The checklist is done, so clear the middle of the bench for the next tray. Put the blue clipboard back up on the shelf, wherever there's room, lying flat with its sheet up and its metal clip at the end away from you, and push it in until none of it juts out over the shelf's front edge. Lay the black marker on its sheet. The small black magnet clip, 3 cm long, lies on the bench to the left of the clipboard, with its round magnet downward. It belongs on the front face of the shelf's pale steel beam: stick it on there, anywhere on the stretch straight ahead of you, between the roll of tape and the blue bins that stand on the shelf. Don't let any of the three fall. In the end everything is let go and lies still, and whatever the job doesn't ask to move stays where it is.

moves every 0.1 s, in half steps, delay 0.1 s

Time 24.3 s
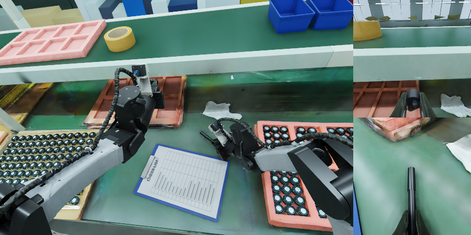C548 R514675366446556563576499565012 L468597379514505599599500486020

L492474503510496497490
L494480503508498497490
L494482503508498497490
L496482502508496497490
L496482502508496497490
L494482503508496497490
L492482503508496497490
L492482503508496497490
L494482503508496497490
L494482503508496497490
L494482503508496497490
L492482503508496497490
L492482503508496497490
L494482503508498497490
L496482502508498497490
L496482502508498497490
L496482502508496497490
L496482502508496497490
L496482502508498497490
L494482503508498497490
L494482503508498497490
L496482502508498497490
L496482502508496497490
L496482502508496497490
L496482502506498497490
L496484502506498497490
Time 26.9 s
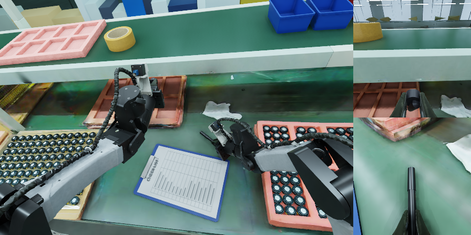C548 R514675366446556563576499565012 L468597379513504599599500487020

L496484502506498497490
L496484502506498497490
L496484504506498497490
L497484508506498497490
L500484514506498497490
L500486518506498497490
L498486520
L496486517
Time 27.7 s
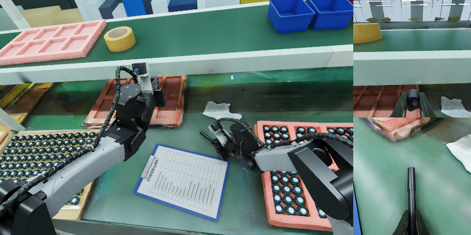C548 R514675366446556563576499565012 L469597381513504599599499487020

L494484517
L492484519506498497490
L492484523
L494488519
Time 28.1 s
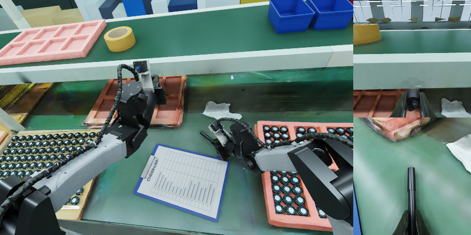C548 R514675366446556563576499565012 L469596383513503599599499487020

L496488517
L498488516
L498486518
L498486518
